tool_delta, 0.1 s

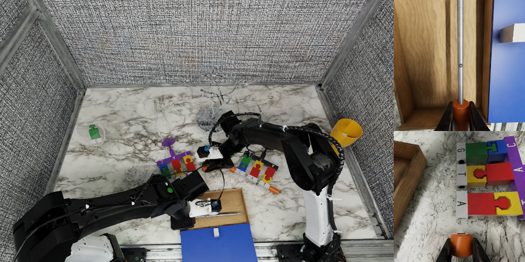R 36 813 395, -65 71 -26, -36 2 93, 23. L -27 789 208, 23 97 2, 8 0 -100, 17. Camera 844, 0 82 57, 100 0 0

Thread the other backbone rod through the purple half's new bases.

R502503511499500500477 L463467469501497496483
